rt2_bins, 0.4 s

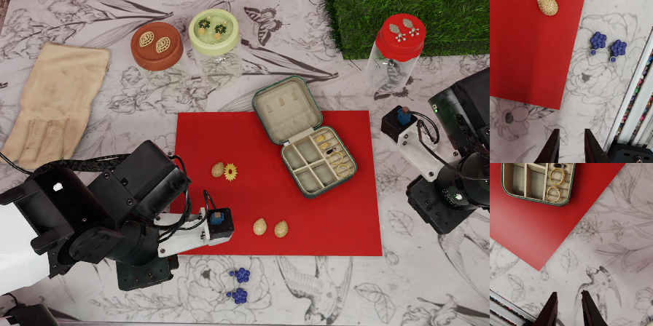R 203 -197 112, 19 16 -97, 64 -77 0, 26. L 129 149 85, 4 -18 -98, -98 -22 0, 25. Camera -1 4 720, 39 6 -92, 2 -100 -6

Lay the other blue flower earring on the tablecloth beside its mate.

0 128 128 128 128 128 128 186 136 142 131 128 128 142 190
